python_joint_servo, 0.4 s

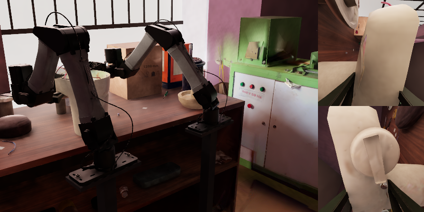R joints 18 127 77 45 -86 85, 393 54 190, -25 97 -1, -1 -1 -100, 66. L joints 13 108 46 56 88 -87, 379 166 192, 26 -96 0, 5 1 100, 64. Camera -697 708 488, 68 -66 -32, -70 -72 0
right.servo_j([0.313, 2.219, 1.348, 0.779, -1.508, 1.491])
right.gripper.move(0.066)
left.servo_j([0.228, 1.886, 0.803, 0.986, 1.532, -1.525])
left.gripper.move(0.064)

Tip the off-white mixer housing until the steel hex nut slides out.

right.servo_j([0.307, 2.224, 1.361, 0.751, -1.500, 1.462])
right.gripper.move(0.092)
left.servo_j([0.232, 1.881, 0.814, 0.970, 1.497, -1.463])
left.gripper.move(0.092)
